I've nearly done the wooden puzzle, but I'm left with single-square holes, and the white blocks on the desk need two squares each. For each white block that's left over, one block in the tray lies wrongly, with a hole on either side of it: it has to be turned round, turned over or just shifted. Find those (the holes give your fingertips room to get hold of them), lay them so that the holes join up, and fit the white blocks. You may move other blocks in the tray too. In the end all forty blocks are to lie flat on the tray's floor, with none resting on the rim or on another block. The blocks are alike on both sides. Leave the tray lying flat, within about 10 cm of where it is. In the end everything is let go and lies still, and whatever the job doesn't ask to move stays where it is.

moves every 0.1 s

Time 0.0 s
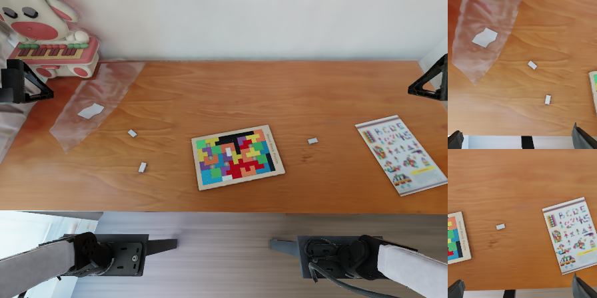C565 R591559311504587550600499494092 L411565313499590544600502500092

R495505501499492499460
R490510501498484498460
R482516502497477498466
R477518504498473497484
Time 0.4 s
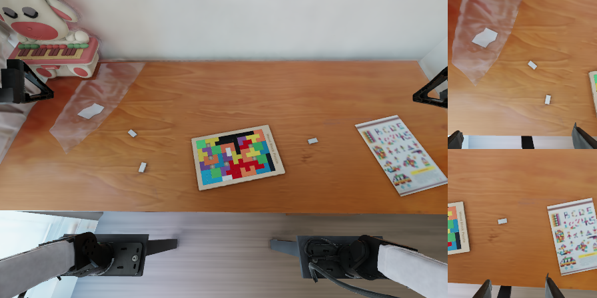C565 R588563311499589546600498506041 L411565313499590544600502500092

R471521506499471497492
R468523506500471497500
R465525505500471498500
R464524503501472498500
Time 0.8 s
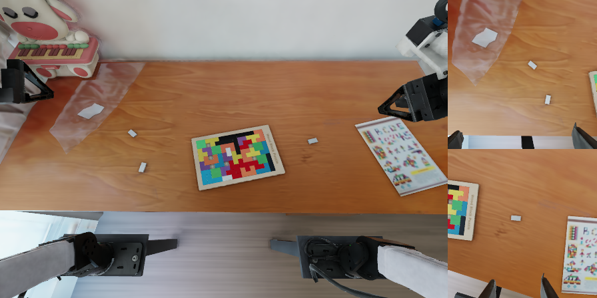C565 R579574313489591540594497533037 L411565313499590544600502500092

R473514502502479499500
R473514501502480499500
R470517503503479499500
R472517502502481499500
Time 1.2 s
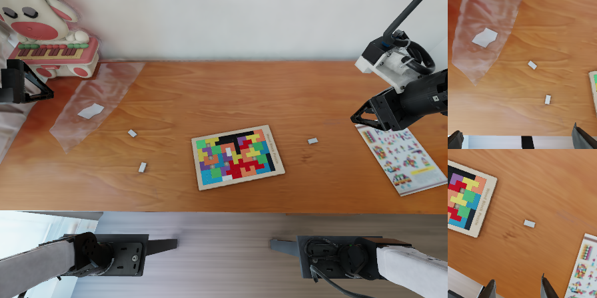C565 R570581313482592536585496552037 L411565313499590544600502500092

R471518502502481500500
R469520503503480500500
R470521502501481500500
R470523502500481500500
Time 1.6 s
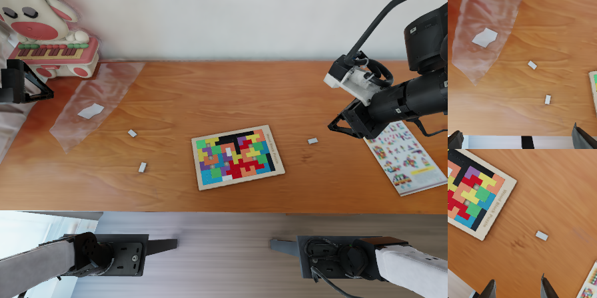C565 R561588314477591533575495566037 L411565313499590544600502500092

R468525504501480500500
R469525503500481501500
R468526501500480501500
R467526503500480501500
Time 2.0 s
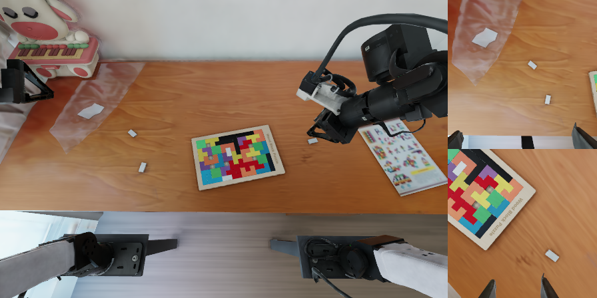C565 R552597316472592528562495579037 L411565313499590544600502500092

R469525501500480501500
R469526501500480501500
R468527502501479501500
R470524501501480501500
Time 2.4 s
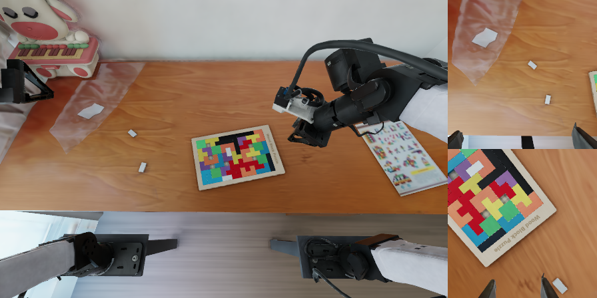C565 R543607317467592522546495589037 L411565312499590544600502500092

R470526500500479502500
R468526501501478502500
R472523500500481502500
R472525499500479502500
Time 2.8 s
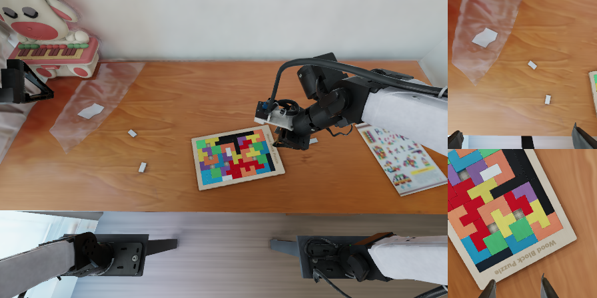C565 R534616318464592515529495596037 L411565312499590544600502500092

R472524501501478503500
R475520500501480503500
R477516500501481503500
R478511503502482504500
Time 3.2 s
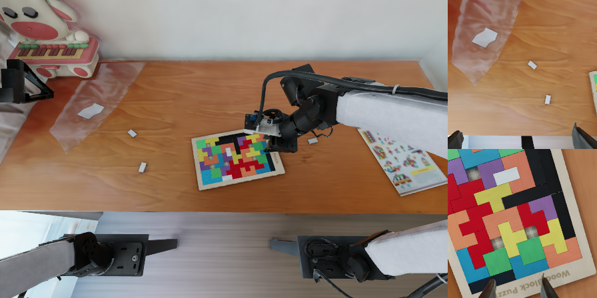C565 R529624317462592507512498599037 L411565312499590544600502500092

R478510504503482504500
R479504507504484505500
R481500508505485505500
R482499509504487505500
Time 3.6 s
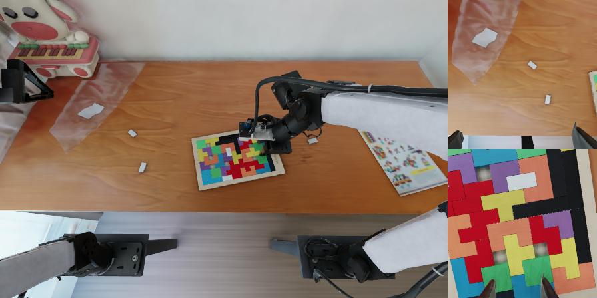C565 R525629316461592501499498600037 L411565312499590544600502500092

R483499508504487505500
R484499508504488505500
R484499507504488505500
R484500507503488505500
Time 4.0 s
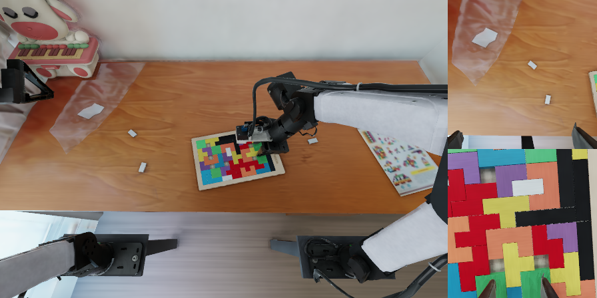C565 R523631317460592498490498599037 L411565312499590544600502500092

R486498507503490505500
R488496506503493504500
R489493505503495504500
R489493506503496504500
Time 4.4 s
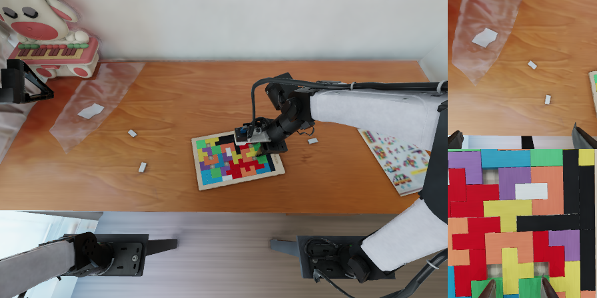C565 R523632317459591496485498599037 L411565312499590544600502500092

R490493506503496504500
R490493506503497504500
R492495505502497503500
R495497503
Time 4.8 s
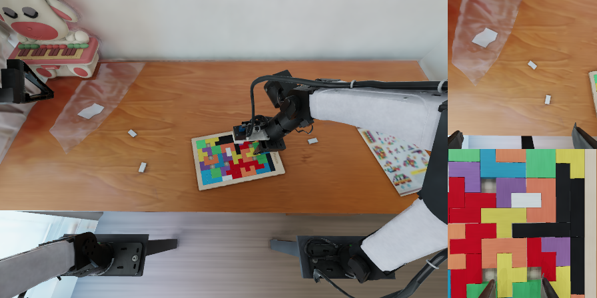C565 R521630318457590497483495598037 L411565312499590544600502500092

R497499502
hold
hold
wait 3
R501503498
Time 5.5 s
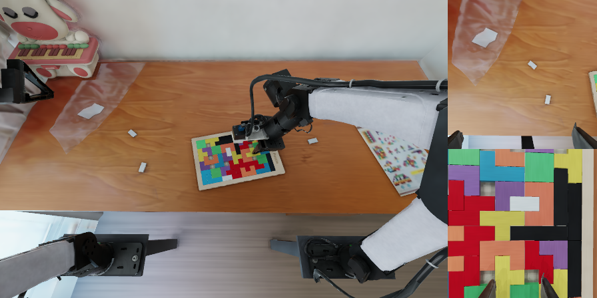C565 R520630318456590497482494598037 L411565312499590544600502500092

R502506496499500499500
R502507494
R503510493497500498500
R504513492496500498500
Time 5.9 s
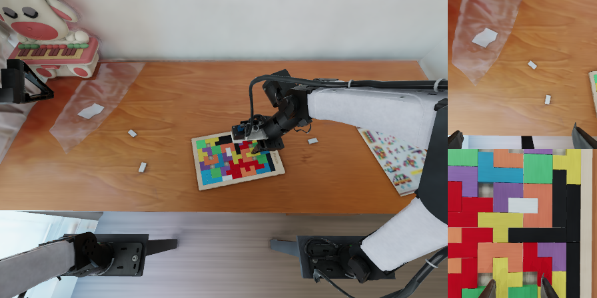C565 R520631318456590497482494598037 L411565312499590544600502500092

R505513492496500498500
R504511493496500498500
R504510493497500498500
R504508493497501499500
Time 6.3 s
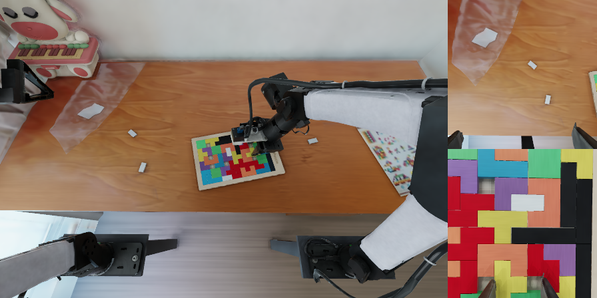C565 R520633318457590495482497598037 L411565312499590544600502500092

R504506494
R504505494
R504505493
R504505494
R504506494
R504505494
R503504495
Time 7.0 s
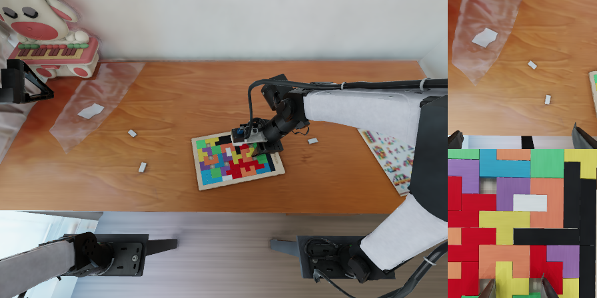C565 R520634317456590494482497598037 L411565312499590544600502500092

R504503496
R504503496
R504503497
R504503497
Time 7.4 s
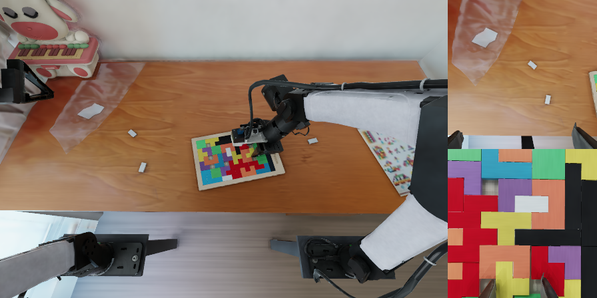C565 R520634317456589494482498598037 L411565312499590544600502500092

R504503498
R503503498
R503503498
R504503499
R503503499
R503503500
R503503499
R503503500
R503503499
R503502500
R502502500
R502502500
R502502500
R502502500
R502502500
R501502500
R501502500
R501502500
R502502500
R501498501501500499500
R501495501502500499500
R501493502503500500500
R501491502503500500500
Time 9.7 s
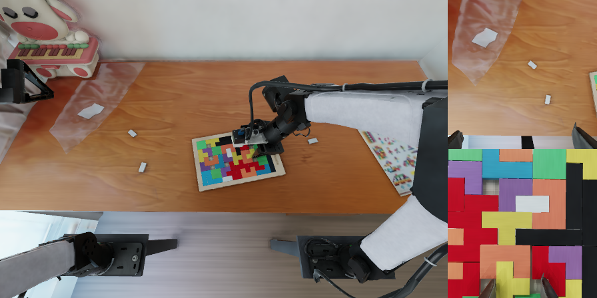C565 R520634316456590493482498598036 L411565312499590544600502500092

R500491503503500500500
R499491504503500500500
R499491505503500501500
R499491505503500501500
R499491504503500500500
R499491504503500500500
R499492505503500501500
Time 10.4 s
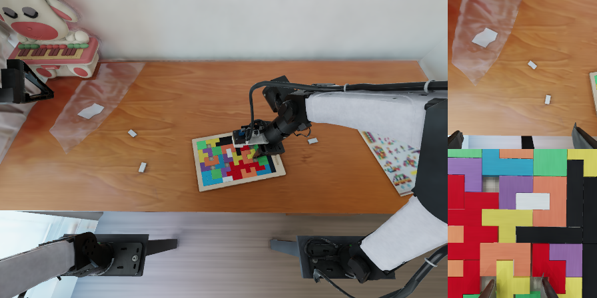C565 R521634316457590494482498598036 L411565312499590544600502500092

R498492504503500502500
R497492504502499502500
R497493502
R495493503502499503500
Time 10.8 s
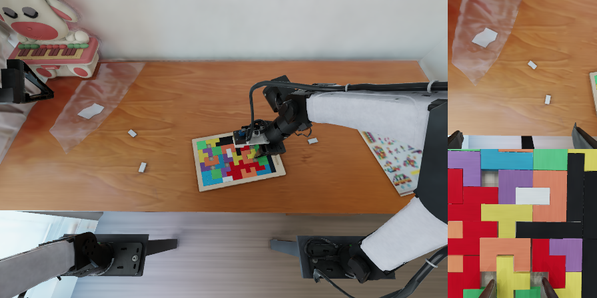C565 R522634316459591495482497598036 L411565312499590544600502500092

R494493504502499503500
R495494502501499503500
R496495502
R496496502
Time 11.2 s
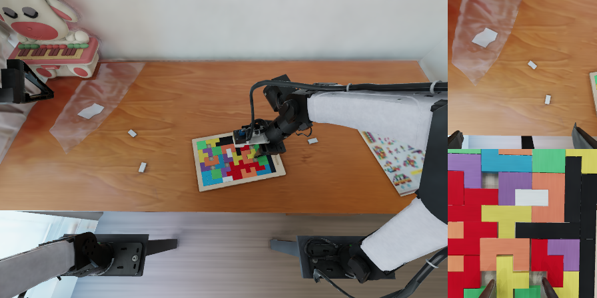C565 R521633316458591495482497598036 L411565312499590544600502500092

R496496502
R496496502
R498497502
R499498502
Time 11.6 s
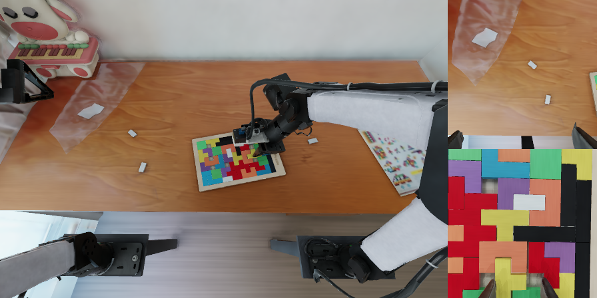C565 R521632317457590495482496598036 L411565312499590544600502500092

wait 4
R501503498
R503505496499500499500
R504507494
R504507494
R504509493497500498500
R505511492497500498500
R504511492497500498500
R504511492497500498500
R505511492497500498500
R505511493497501498500
R505511492497500498500
R504509494497500498500
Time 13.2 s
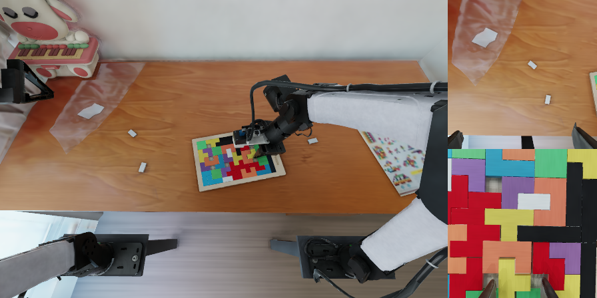C565 R521633316457590494481497598036 L411565312499590544600502500092

R502507496
R502506498
R502506498
R502505498
R501505498
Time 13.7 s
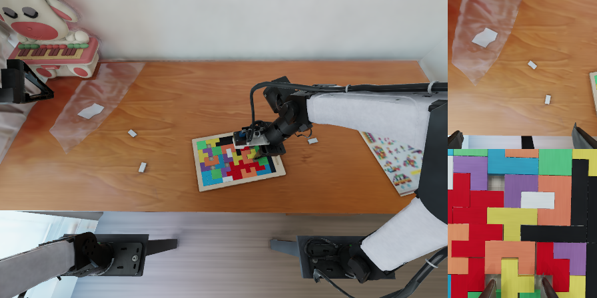C565 R521634315457590493481498598036 L411565312499590544600502500092

R501504499
R501502500
hold
hold
hold
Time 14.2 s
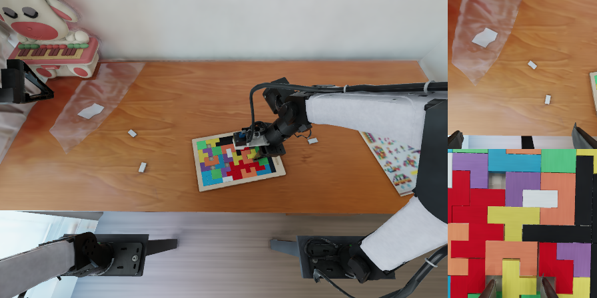C565 R521634315458590493481499598036 L411565312499590544600502500092

R500500500500500500487
R500500501500500500487
R500500500500500500493
R500500500500500500495
R500500500500500500495
R500500500500500500495
R500500500500500500505
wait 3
R500497501501500500500
R500495501502500501500
R500491501503500501500
R499488502504500502500
R499485502505500502500
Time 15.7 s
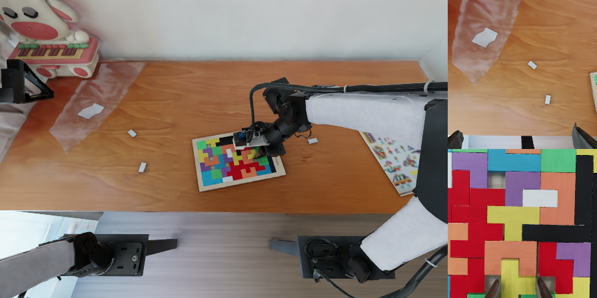C565 R522634315458590493481499598029 L411565312499590544600502500092

R499481502506500502500
R499479504506500503500
R498478504507501503500
R497480504504508501500
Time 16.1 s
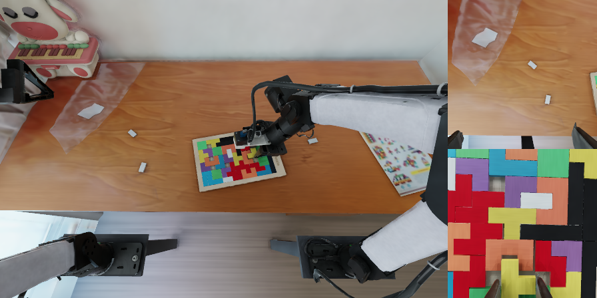C565 R522632315457590496482496598029 L411565312499590544600502500092

R496482505502515498500
R494483507501521497500
R492484508500525496500
R492484510500527497500
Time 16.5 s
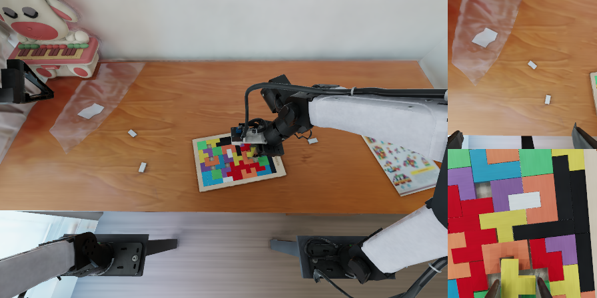C565 R521631315463593500498499600029 L411565312499590544600502500092

R491483513501529498500
R490482515503530499500
R489482516503530500500
R489482516504530500500
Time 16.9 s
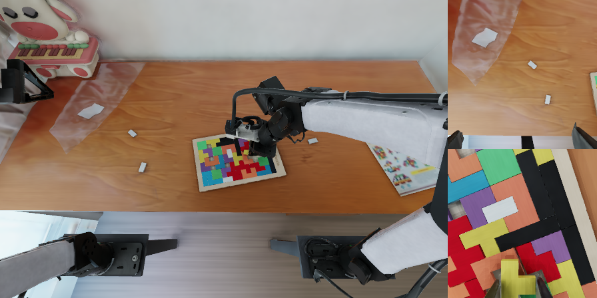C565 R519632317469595508524500597029 L411565312499590544600502500092

R488482517504530501500
R488482517505530502500
R487483518505530503500
R487485518505530504500
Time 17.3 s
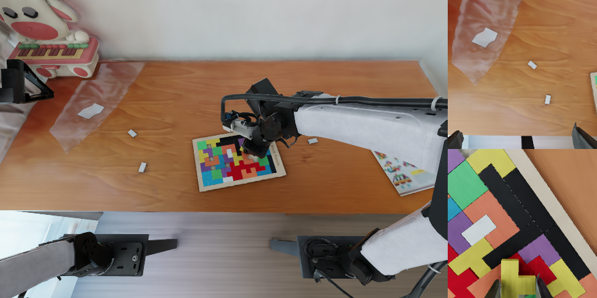C565 R517632319473595516549499587029 L411565312499590544600502500092

R488486518505530505500
R488489517505530505500
R490492516505530505500
R493493512504523504500
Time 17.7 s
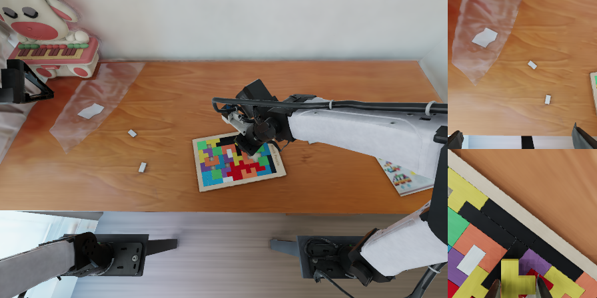C565 R514630322476593526569498572029 L411565312499590544600502500092

R495497510503522504500
R495500509503522505500
R496502506502519504500
R499505502502520504500
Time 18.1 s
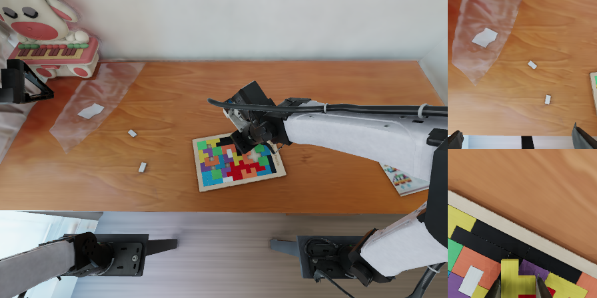C565 R512630325477592533581499558029 L411565312499590544600502500092

R499506503502521505500
R499505502502519504500
R500502502501513502500
R500500502501509501500
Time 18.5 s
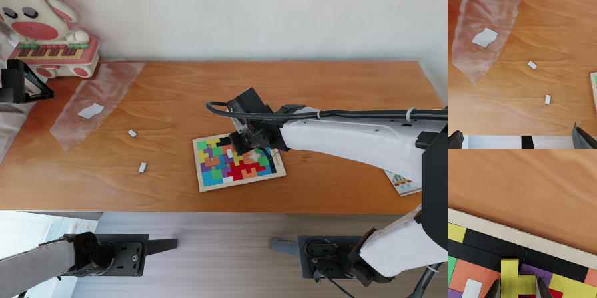C565 R512632325480591537589501546029 L411565312499590544600502500092

R500499503502505501500
R499498502502504501500
R499498501502503501500
hold
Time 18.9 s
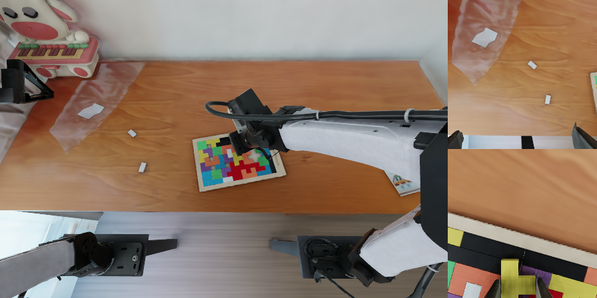C565 R512633325480590538590502543029 L411565312499590544600502500092

R500498501
R500498501
R500498501
R499498501
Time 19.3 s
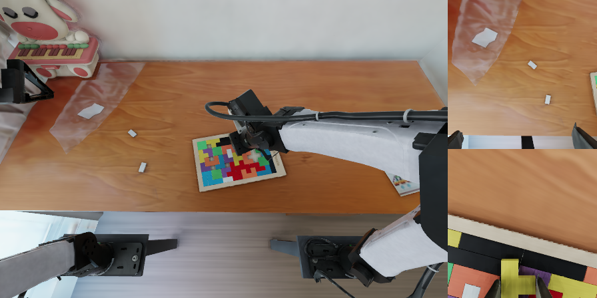C565 R512633325481590539591501542029 L411565312499590544600502500092

R499497501
R499497501
R499497501
R499497501500499500514
R499497501500499500513
R499497501500499500507
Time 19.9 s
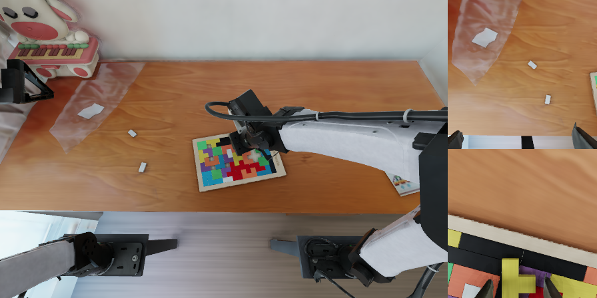C565 R512633325481590539591501542042 L411565312499590544600502500092

R499497501
R499497501
R499497501
R498497502
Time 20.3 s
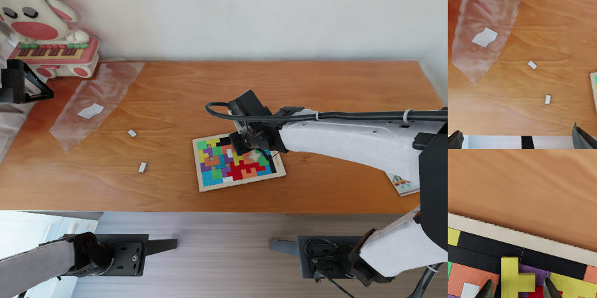C565 R512633325481590538591501542041 L411565312499590544600502500092

R498497502
R498497502
R499498501
hold
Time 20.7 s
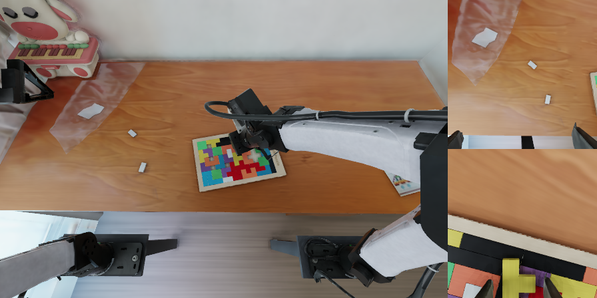C565 R512632325481590539591501542041 L411565312499590544600502500092

hold
R499498500499493498515
R499496500499485494515
R498496500499479493507
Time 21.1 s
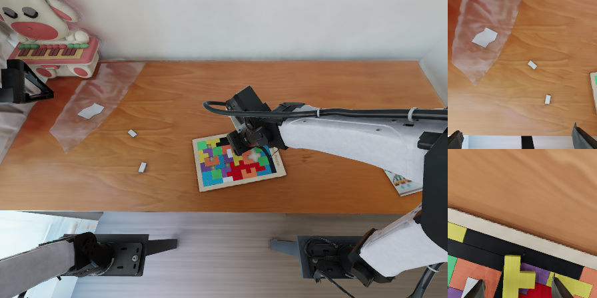C565 R512631325482591537587498549056 L411565312499590544600502500092

R498497501499475492500
R499500500498474491500
R499502500497473491500
R499506500497472492500
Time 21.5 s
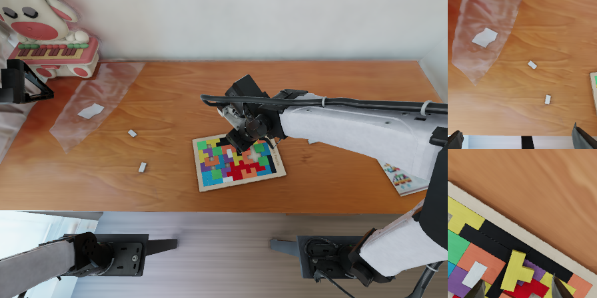C565 R511627325480593531571492570056 L411565312499590544600502500092

R500509499496472492500
R500509498496471493500
R499508498496471494500
R499508498496471494500
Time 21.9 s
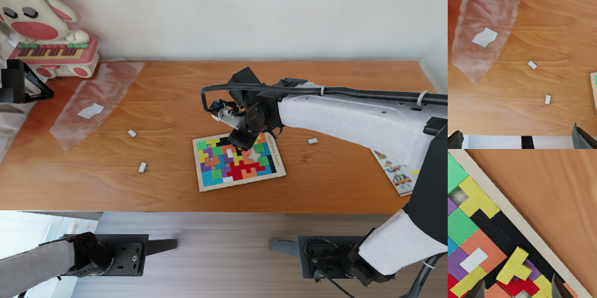C565 R510626325480595523548490587056 L411565312499590544600502500092

R498509499496471495500
R498510499496471496500
R499511498496471497500
R499511498496471497500
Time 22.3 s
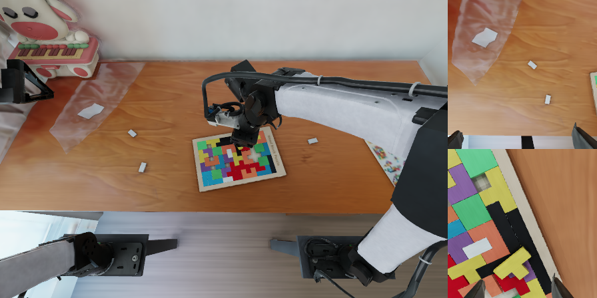C565 R510625325479597514522490597056 L411565312499590544600502500092

R499512497496470498500
R498513498496470499500
R498514497496470500500
R498515497496470501500
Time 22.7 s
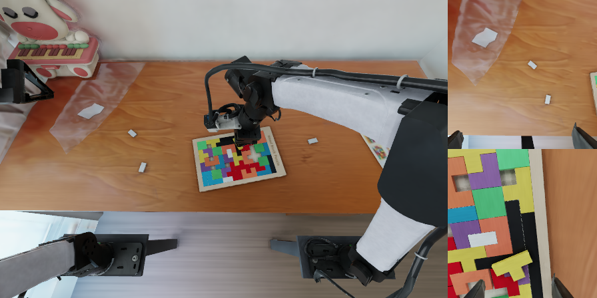C565 R509626325477597506493492599056 L411565312499590544600502500092

R499515497496471501500
R499516497496471502500
R499518497496471502500
R500516497496479502500
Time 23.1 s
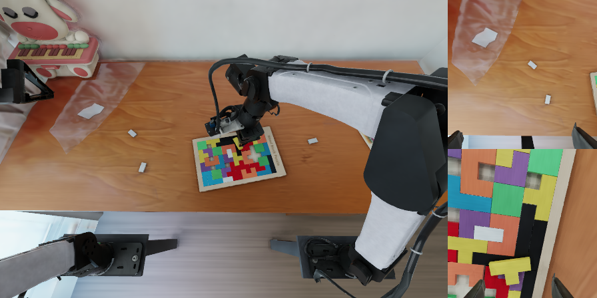C565 R508627325476597499466493594056 L411565312499590544600502500092

R500514497496487502500
R500512497496493501500
R501512497496497501500
R501513496496499500500
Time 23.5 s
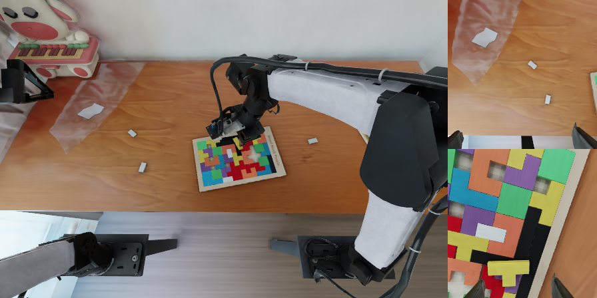C565 R508627325474597497458492590056 L411565312499590544600502500092

R502513496496500500500
R503512496496500499500
R503509496497500499500
R502505497
